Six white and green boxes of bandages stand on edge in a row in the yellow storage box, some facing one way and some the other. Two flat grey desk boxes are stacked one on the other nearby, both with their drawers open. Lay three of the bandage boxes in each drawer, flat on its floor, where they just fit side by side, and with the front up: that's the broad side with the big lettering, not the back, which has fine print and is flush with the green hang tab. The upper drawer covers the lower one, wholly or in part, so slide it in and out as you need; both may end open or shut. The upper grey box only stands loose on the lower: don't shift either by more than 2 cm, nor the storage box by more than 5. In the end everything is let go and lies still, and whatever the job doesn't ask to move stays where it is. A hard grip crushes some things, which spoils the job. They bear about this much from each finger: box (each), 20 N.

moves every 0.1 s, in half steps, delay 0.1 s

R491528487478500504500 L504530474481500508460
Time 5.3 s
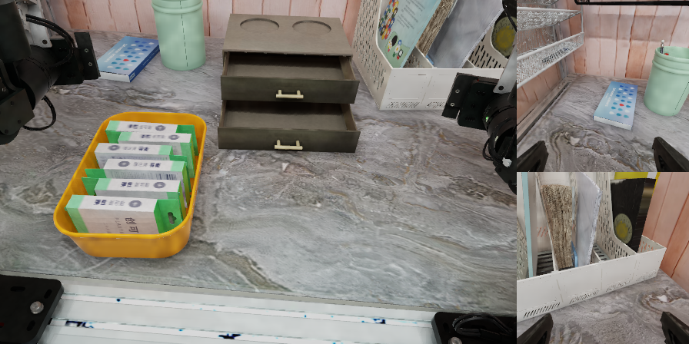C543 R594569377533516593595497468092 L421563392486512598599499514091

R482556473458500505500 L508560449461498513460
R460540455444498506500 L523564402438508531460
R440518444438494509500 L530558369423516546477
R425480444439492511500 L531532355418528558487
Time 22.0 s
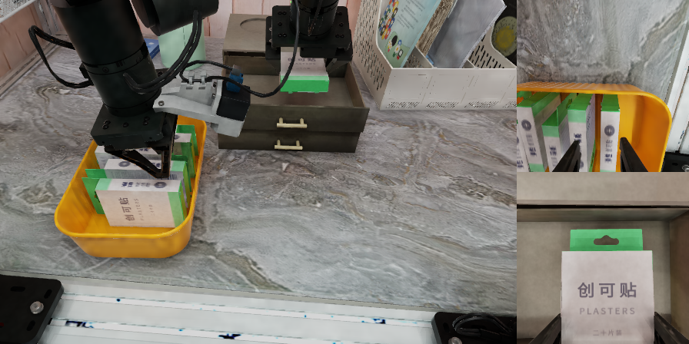C543 R519567381502590542600498499071 L474573329514599508503508400034

R488500507 L489518493496500506500
R488500507 L489510493496500506500
R490500505 L487510491497500508500
R494500504 L485510489495500508500
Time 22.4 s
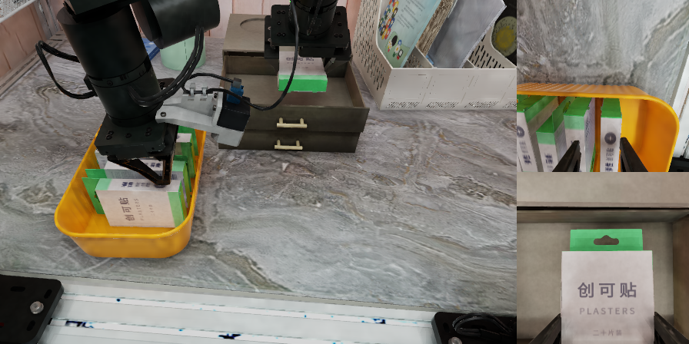C543 R518567382501590543600499500071 L474575330514599509503508400034

L483510487495500508500
L483508487495500508500
L485506489494500506500
L489504493496500504500
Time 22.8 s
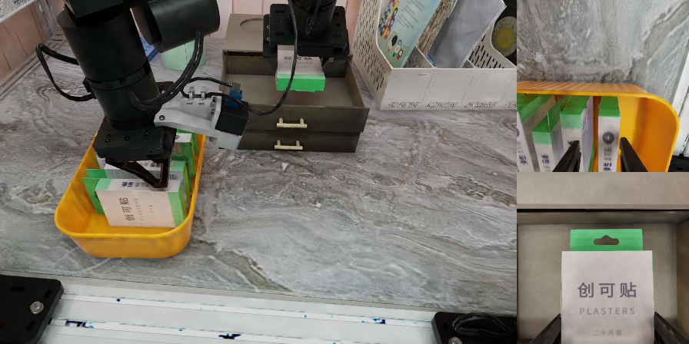C543 R518567382500591542600500500071 L473576329512599508502507400034

L494502496
hold
hold
hold
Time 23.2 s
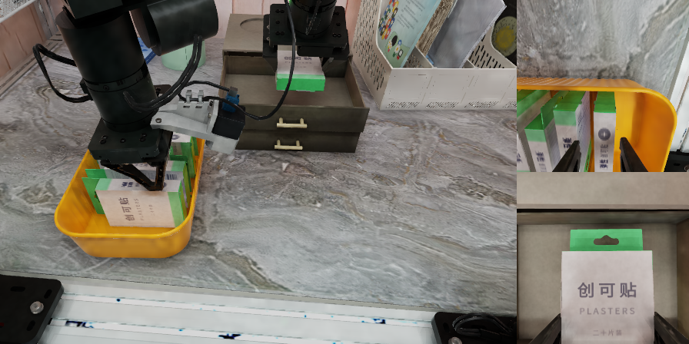C543 R518567382500591542600500500071 L472577328510599506502506400034

hold
R514500501500500496500 L502502498
R526498500502500494500 L504504494498500502500
R552504500504500478500 L504510496496502504500
R574508498507502463500 L504514496496502506500
R582518494510502443500 L502520498495502508500
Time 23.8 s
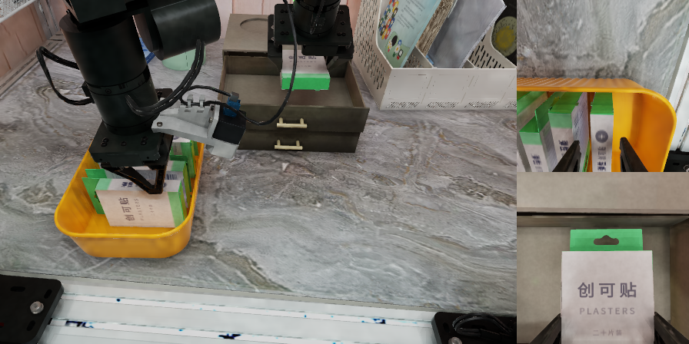C543 R520567383501590543600499500071 L472577328509599506501505400034

R580520494513502429500 L504524500493502511500
R562528493511502433500 L504526500493500513495
R541546487505500437500 L506524502493502511495
R527548484501500458500 L510510505498500504494
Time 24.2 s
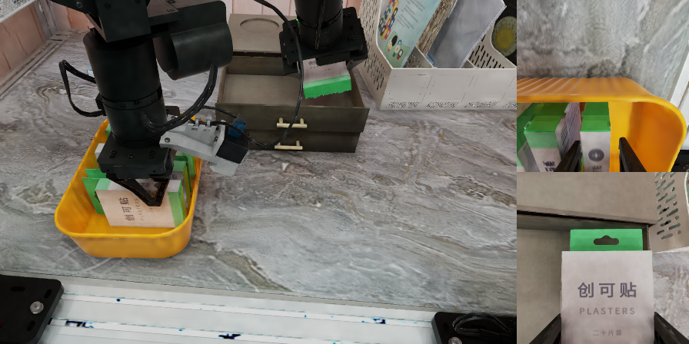C543 R529570385526584548596471498071 L471583327500600500501500400031

R523540482498500474500 L513498507502500498494
R523524484499500484500 L515490509504500496494
R517512489499500488500 L515488509504500494494
R515508493499500490518 L515488509504500494494
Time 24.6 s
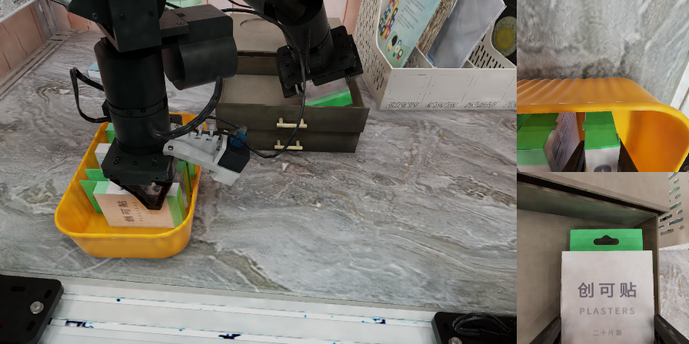C543 R530576384534581548592462500071 L470585326497600498501498400023

R516506497499500490518 L515488509504500494494
R514506501499500490511 L515490509504500496494
R512504503499500490500 L510492505502500496495
R526502502499500492500 L502494500
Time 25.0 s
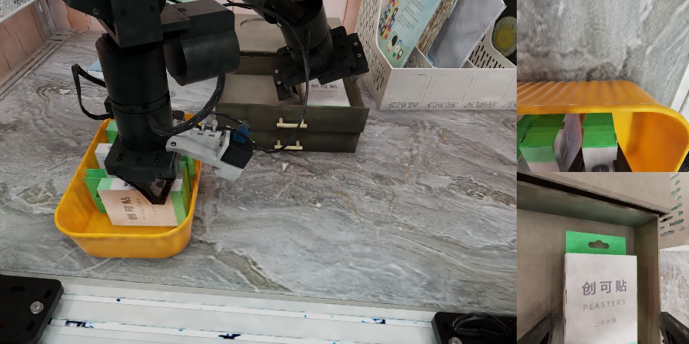C543 R530576384534581548592461501088 L472584327499600499501499400017

R540498503502500494500 L496494496498500502500
R552498498502500494500 L489478491496500506500
R555496490502502494500 L481460485495500508507
R541486485 L479424482495500508500
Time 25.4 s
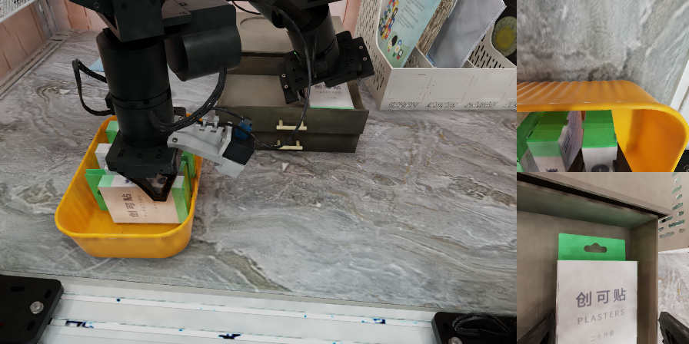C543 R534578385535581547591459501088 L472582327499600499500499400017

R529484486502502496500 L474392480495500508500
R513488483500502494500 L483380483496500504500
R504492480497502492500 L487386485496498502500
R498482480495502492500 L493416488494494496500
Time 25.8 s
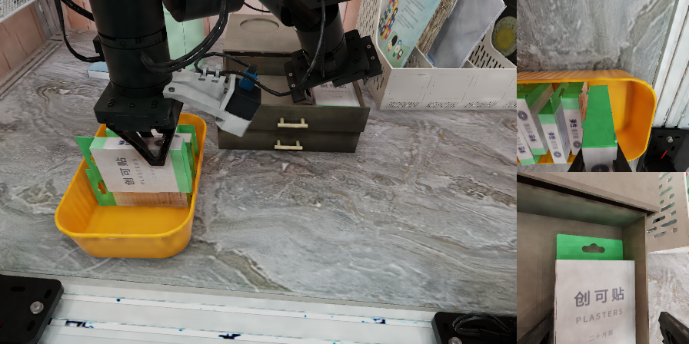C543 R536578385535580548592460500088 L474566328501600500500500400017

R497470482495502492500 L502438494493488488500
R500464480497504492500 L517452515487466463500
R510470473495504490500 L531454538485446437500
R513456461493504490500 L534458556475426414500
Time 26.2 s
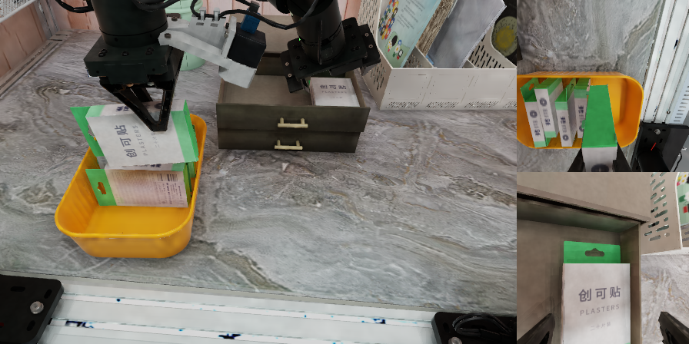C543 R534573385535581548592460501088 L475556330510599498508498400017

R511432455493506492500 L540464557468420400500
R492410446498506504500 L538476555454424397500
R477402436501504514500 L542474557446430394500
R468408420502504524500 L543466563437438390500
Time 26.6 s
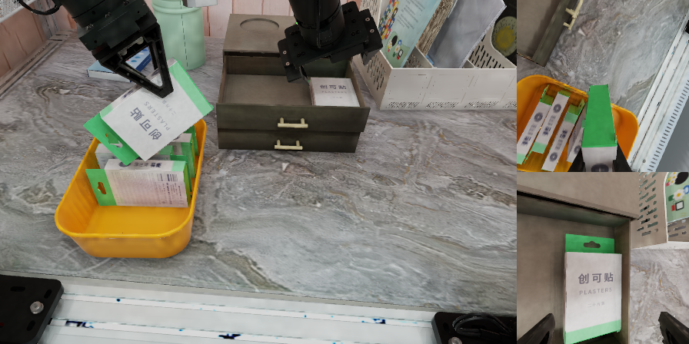C543 R532566382536582545591459502088 L476553340551586499545472415017

R459416413501504534500 L539460565433444389500
R455424411499504538500 L538446575431454387500
R453430411497504540500 L532440584427464385500
R451430415497504540500 L530440572427478391500
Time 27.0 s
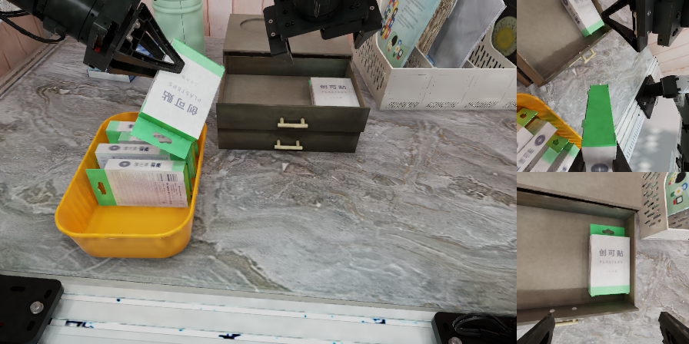C543 R523554372522585547596474502088 L478552352586551502546426451017

R449430416499504542500 L522438554432490399500
R440442420501504544500 L553456542443496412500
R432456425501504544500 L579482540444496422500
R440486444501502536500 L608522528449498442500
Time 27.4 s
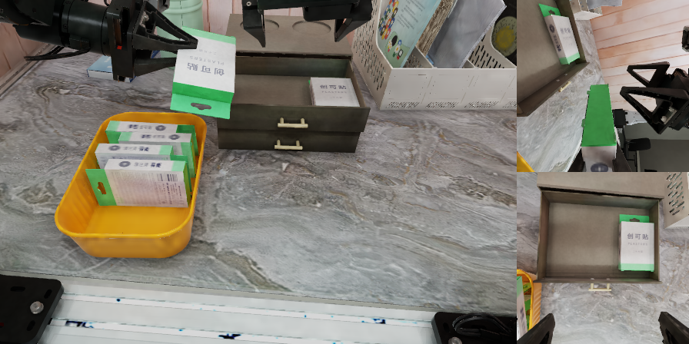C543 R513546361504588548600493504088 L482550362598519505520404479017

R449514462500502528500 L633550510453498459500
R474528476499504516500 L632542490461504467500
R490526481498504506500 L613526481474504474500
R499510484 L567496487488498479500
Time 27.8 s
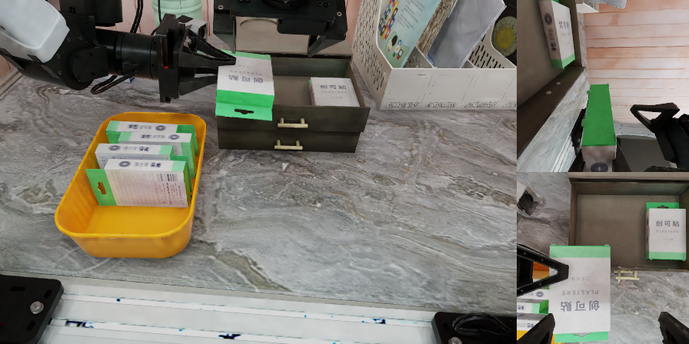C543 R505548356494588548600504505088 L497560363600509498509400500017

R503504488 L522466502503492482500
R505504488 L495460512511490485500
R507502487 L493476509507492491500
R507502487 L492486505506494494500
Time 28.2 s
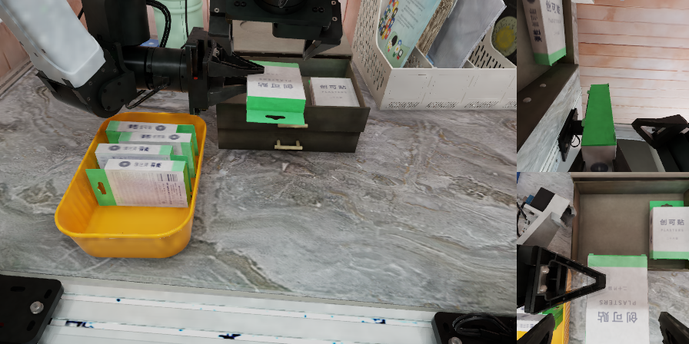C543 R504548356493587548600505504088 L504559362600503498503400504017

R507502487 L492490503506494496500
R507500487 L492494503504496498500
R507496491 L494496500
R506492496 L498496500
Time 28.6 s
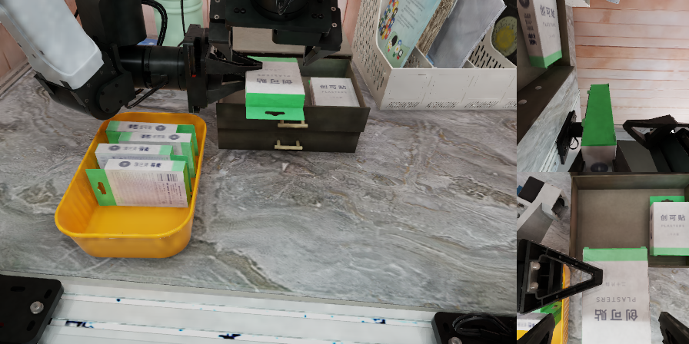C543 R504550355494588548600505504088 L503558362600501499501400503017

R506492498
R504498500 L500496498
L500496498
R502504500 L500496498
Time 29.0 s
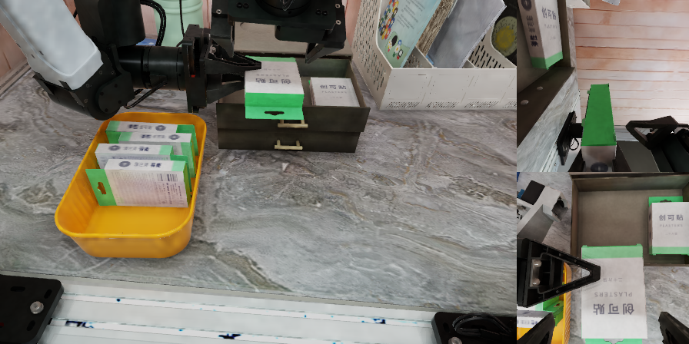C543 R505548354493587548600507503088 L503558362600501500501400503017

hold
hold
hold
hold
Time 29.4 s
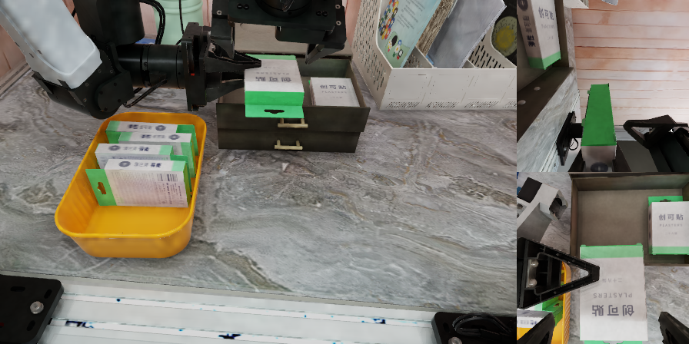C543 R505548354493587548600506503088 L503557362600501500501400502017

hold
R504516500494496498500
R508532499488494499500
R506544498484494497500
R498546500482494499500
R490540503484494499500
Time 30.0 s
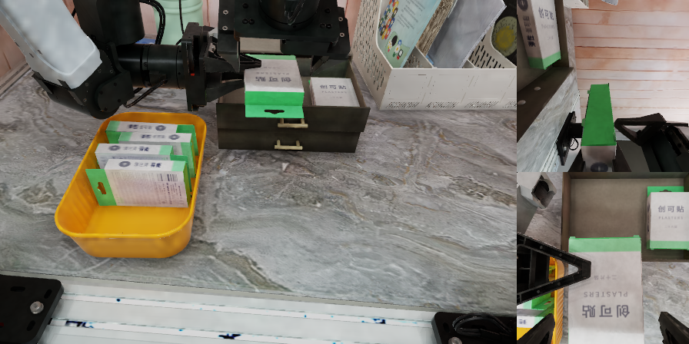C543 R507552353495590544600504504088 L503558362600501500501400502017

R488546503484494499500
R490544503486496497495
R492536503490496497495
R492526503492496499494
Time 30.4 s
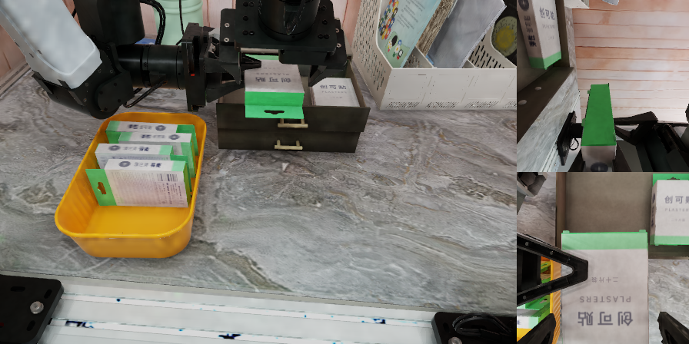C543 R507556353495592540600503504086 L503558362600501500501400502017

R494520504494496500494
R494520504494498500494
R494518504494498500494
R492516505494498500494
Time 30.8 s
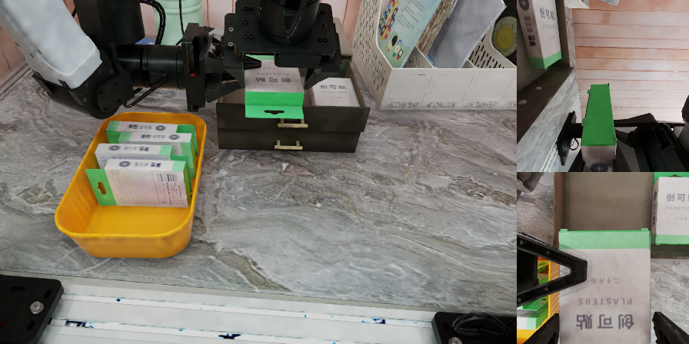C543 R507557353496592539600503505077 L503558362600501500501400502017

R492516505494498500494
R494514504496498498494
R496508502
R498506502 L502496500
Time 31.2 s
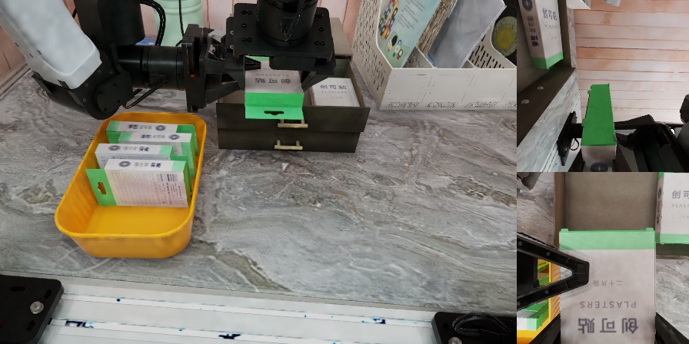C543 R506558353495593537600504505072 L503558362600501500501400503017

R498504502 L502496500
R498504502500498500507 L502494500
L500494500
L500494498502502498519
